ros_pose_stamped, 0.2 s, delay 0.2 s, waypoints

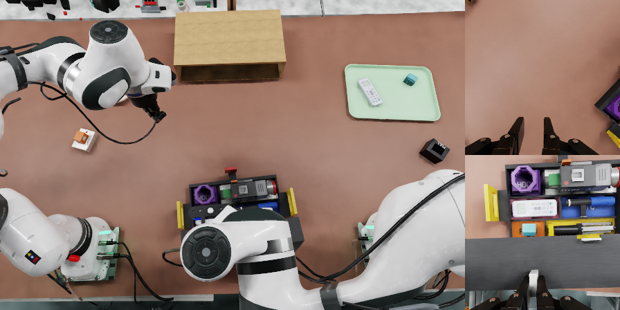R -48 62 291, 3 1 -100, 9 -100 -1, 11. L 346 254 271, -1 1 -100, -70 -71 0, 26. Camera -57 17 1048, 33 0 -94, -2 -100 0
right_pose: {position: {x: -0.0482, y: 0.0617, z: 0.2909}, orientation: {x: -0.999, y: -0.046, z: -0.015, w: 0.005}}
right_gripper: {position: 0.0111}
left_pose: {position: {x: 0.3455, y: 0.2543, z: 0.2709}, orientation: {x: -0.926, y: 0.378, z: 0.004, w: 0.002}}
left_gripper: {position: 0.0255}

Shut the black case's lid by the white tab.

right_pose: {position: {x: 0.0114, y: 0.0673, z: 0.2915}, orientation: {x: -0.999, y: -0.054, z: -0.002, w: 0.000}}
right_gripper: {position: 0.0002}
left_pose: {position: {x: 0.3452, y: 0.2544, z: 0.2709}, orientation: {x: -0.927, y: 0.375, z: 0.001, w: 0.000}}
left_gripper: {position: 0.0253}
